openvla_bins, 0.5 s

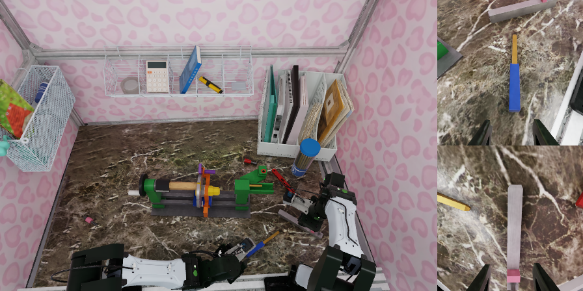R 302 260 912, -16 46 88, 55 -70 46, 44. L 80 366 856, 63 2 78, 57 67 -48, 42. Camera 979, 0 -57 -82

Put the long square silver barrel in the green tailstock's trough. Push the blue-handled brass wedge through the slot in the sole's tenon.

132 127 139 133 128 131 123 128 128 128 128 128 128 113
